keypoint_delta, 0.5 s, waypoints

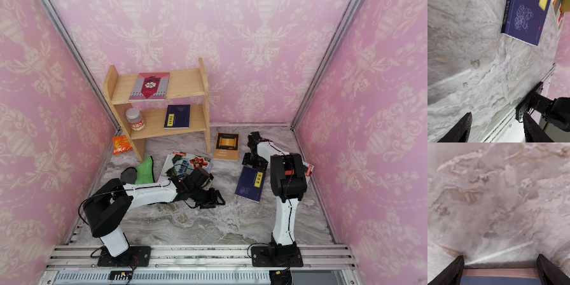R 216 871 547, 7 98 19, 93 0 -37, 77. L 16 816 315, 70 71 -8, 71 -70 -7, 59. Camera 885, 0 77 64, 100 0 0

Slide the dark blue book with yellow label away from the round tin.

R498502494498500495500500499 L500500500503497500497503501
